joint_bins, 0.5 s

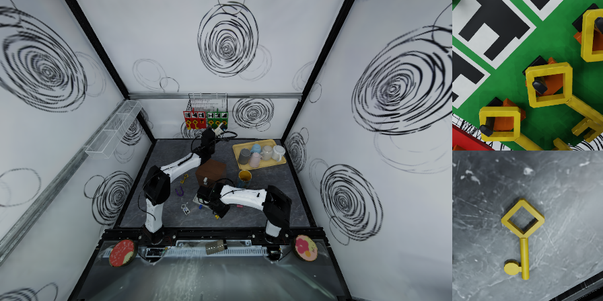R joints 67 98 69 -62 -1 107, 114 -27 83, 0 1 -100, -64 -77 0, 46. L joints -37 117 97 15 -37 45, 539 18 316, 100 -2 -6, -5 -67 -74, 46. Camera -121 -57 892, 64 -1 -77, -1 -100 1

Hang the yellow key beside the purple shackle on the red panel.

128 128 128 128 128 128 123 137 103 108 70 144 116 124
